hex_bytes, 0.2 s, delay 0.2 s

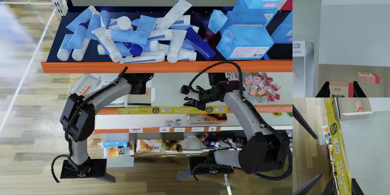R 204 715 385, -60 78 18, 17 -9 98, 27. L -46 759 486, -5 88 48, 100 6 1, 35. Camera 824, 1 87 49, 100 -1 0

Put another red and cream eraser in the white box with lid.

800800800800800800B4A8028018068017F67F7DF6
